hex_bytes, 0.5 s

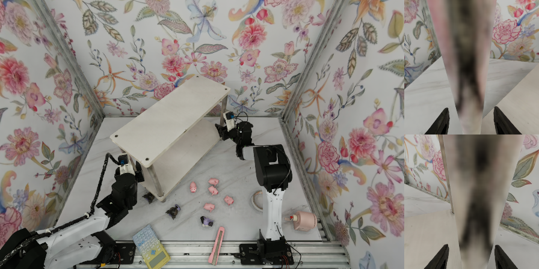R 101 749 701, -54 16 83, 84 0 54, 53. L -301 705 434, -23 17 96, 97 3 23, 53. Camera 876, 0 77 64, 100 0 0

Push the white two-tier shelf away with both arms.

7FE7F88027FE8007FBA878108098077F58107FFAA6
